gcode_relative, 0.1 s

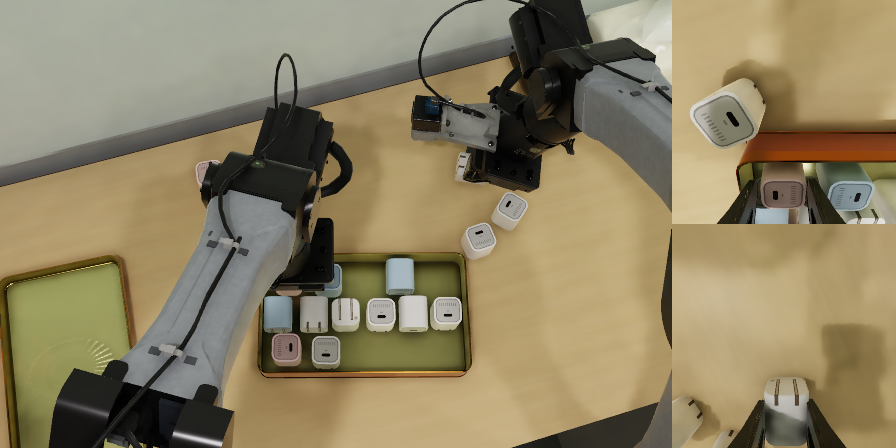R 401 -208 30, 15 31 -94, 90 -43 1, 29. L 333 32 43, 2 -1 -100, -27 -96 1, 36. Camera 111 41 838, 31 -9 -95, -28 -96 0

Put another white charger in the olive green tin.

T1 G91 G1 X0.5 Y0.0 Z1.9 A0.0 B0.0 C0.0 S21.2
T2 G91 G1 X-0.3 Y0.2 Z1.7 A0.0 B0.0 C0.0 S35.8
